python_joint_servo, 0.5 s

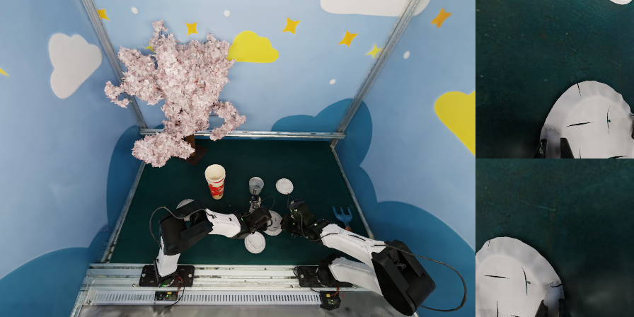R joints 34 67 18 -10 -2 47, 213 -177 20, 43 28 -86, -20 -90 -39, 8. L joints -63 110 54 5 -15 -52, 232 -74 19, 49 -44 -76, -21 -90 38, 9. Camera -120 60 895, 63 -2 -78, 0 -100 3
right.servo_j([0.593, 1.168, 0.316, -0.171, -0.031, 0.823])
right.gripper.move(0.008)
left.servo_j([-1.107, 1.917, 0.939, 0.093, -0.265, -0.910])
left.gripper.move(0.009)

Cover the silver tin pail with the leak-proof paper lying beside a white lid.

right.servo_j([0.621, 1.091, 0.422, -0.378, -0.014, 0.851])
right.gripper.move(0.000)
left.servo_j([-1.118, 1.851, 0.999, -0.038, -0.264, -0.918])
left.gripper.move(0.000)
